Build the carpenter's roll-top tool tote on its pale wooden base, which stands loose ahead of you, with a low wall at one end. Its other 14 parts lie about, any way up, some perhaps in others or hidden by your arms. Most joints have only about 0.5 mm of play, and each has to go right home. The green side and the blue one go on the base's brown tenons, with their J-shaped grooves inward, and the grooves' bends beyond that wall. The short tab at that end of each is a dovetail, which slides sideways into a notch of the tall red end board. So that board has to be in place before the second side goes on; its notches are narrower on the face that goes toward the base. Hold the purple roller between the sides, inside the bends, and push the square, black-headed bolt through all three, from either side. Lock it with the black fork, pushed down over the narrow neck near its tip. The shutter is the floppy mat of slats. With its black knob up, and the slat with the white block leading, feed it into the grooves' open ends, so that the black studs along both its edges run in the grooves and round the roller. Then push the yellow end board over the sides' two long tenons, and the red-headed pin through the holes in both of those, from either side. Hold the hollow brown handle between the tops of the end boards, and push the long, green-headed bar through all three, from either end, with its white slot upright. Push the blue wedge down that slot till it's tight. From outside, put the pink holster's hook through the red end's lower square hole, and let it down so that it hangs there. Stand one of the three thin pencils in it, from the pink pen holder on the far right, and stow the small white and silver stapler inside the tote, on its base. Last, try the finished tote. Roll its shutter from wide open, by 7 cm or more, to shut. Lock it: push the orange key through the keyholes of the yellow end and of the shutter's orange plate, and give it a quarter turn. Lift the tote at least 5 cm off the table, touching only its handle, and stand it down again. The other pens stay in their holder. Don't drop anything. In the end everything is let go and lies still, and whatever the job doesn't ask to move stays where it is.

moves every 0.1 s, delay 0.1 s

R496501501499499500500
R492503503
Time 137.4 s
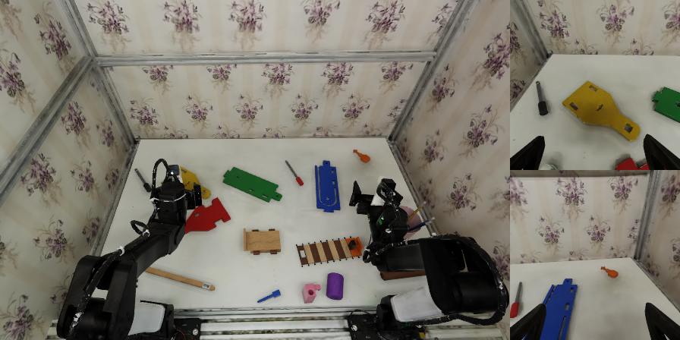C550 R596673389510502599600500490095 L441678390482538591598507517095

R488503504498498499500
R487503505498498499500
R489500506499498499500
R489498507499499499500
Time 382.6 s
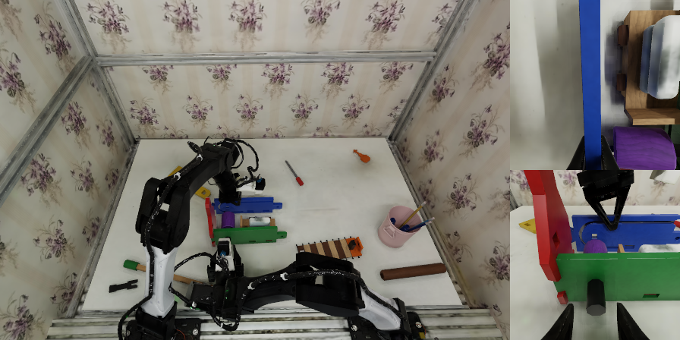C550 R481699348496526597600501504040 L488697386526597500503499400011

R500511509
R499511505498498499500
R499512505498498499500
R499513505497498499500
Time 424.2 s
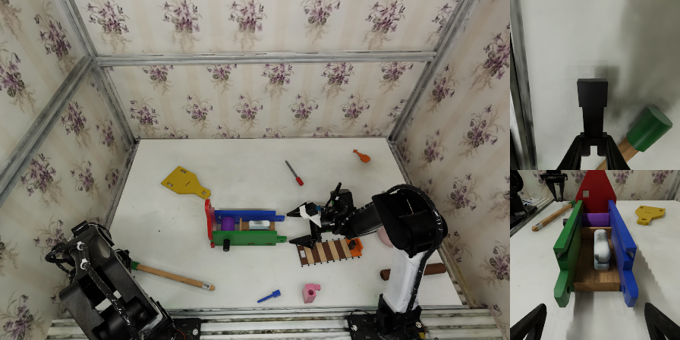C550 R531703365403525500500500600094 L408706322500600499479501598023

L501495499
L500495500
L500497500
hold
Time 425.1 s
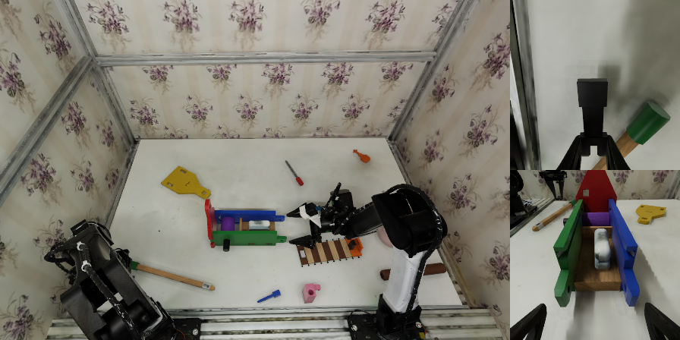C550 R531703365403525499500501600094 L409704323500600499480501598023

R490501502 L513464515505506504490
R490501502 L517468515504506504490
R491501503 L520471515503506503490
R491501503 L522472516503506503490
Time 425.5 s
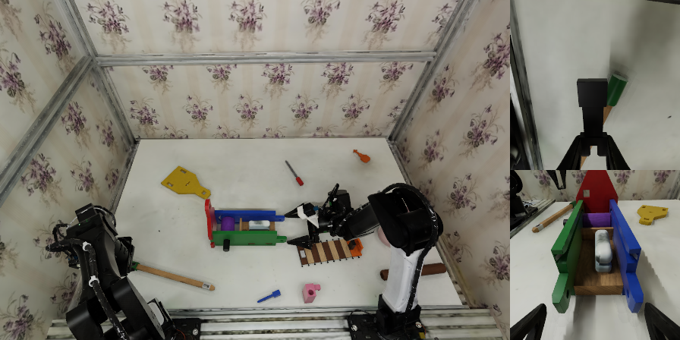C550 R529703365403524499499501600094 L412692329494600507490492599023

R491502503 L521470517503505505490
R493501503 L512479511502502504490
R491502503 L511480511502502505490
R489502503 L513480514503503506490
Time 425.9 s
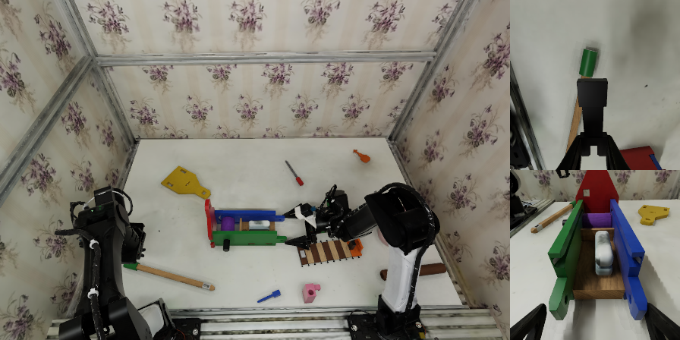C550 R527704365403524499499501600094 L420682335491599513500487599023

R486503503 L518474520505505507490
R489502504 L511480515504502506490
R489501504 L510481516504502506490
R489501504 L513481517504503507490
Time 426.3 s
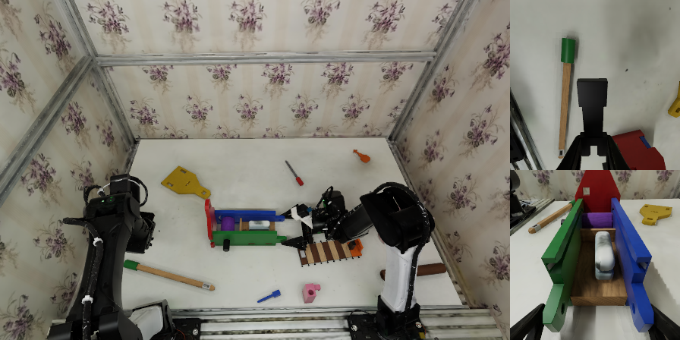C550 R524705365403524498499501600094 L426675341489597519509482598023

R487501504 L519477523505506508490
R490501504 L511483519505503507490
R489501504 L510485519505503508490
R488501504502502499500 L513485520505504509490
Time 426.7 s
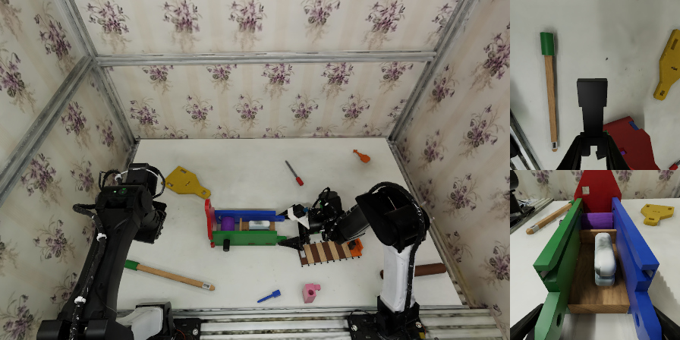C550 R522706365403525498499502600094 L433669346486596526519477596023

R486501504 L520479527507507510490
R489500504502502499500 L512484522506504508490
R489501504502503500500 L511485522507504508490
R488502504501503500500 L515485523508505509490
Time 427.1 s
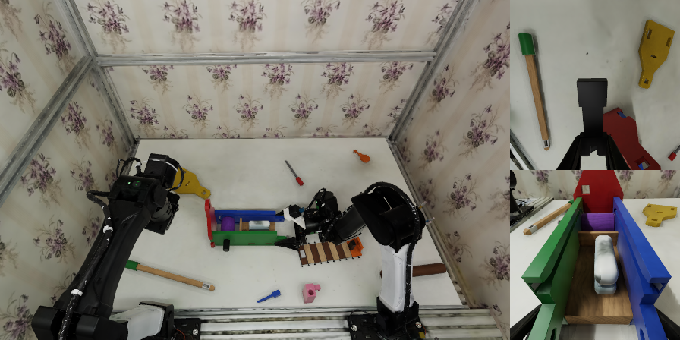C550 R519706365403525498498501600094 L441663351483593532530473592023

R487502503 L520483527509507510490
R485501504 L523482531510509511490
R484500504502502500500 L523482533512509511490
R486500504502502500500 L519484530512508510490
